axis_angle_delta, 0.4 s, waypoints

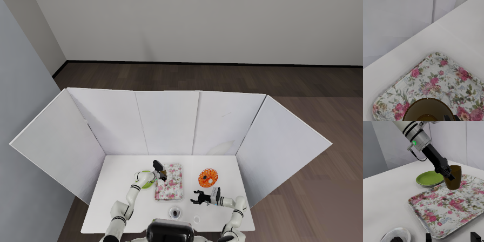R 342 -156 109, 29 85 -45, 89 -40 -20, 61. L 505 63 77, 38 -39 -84, -71 -70 1, 6. Camera -51 -27 1339, 67 -2 -74, 0 -100 3

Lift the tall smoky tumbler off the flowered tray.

left position: 0.1 0.2 2.2; rotation: 0.94 -0.32 -0.09 0.3; gripper: 0.0
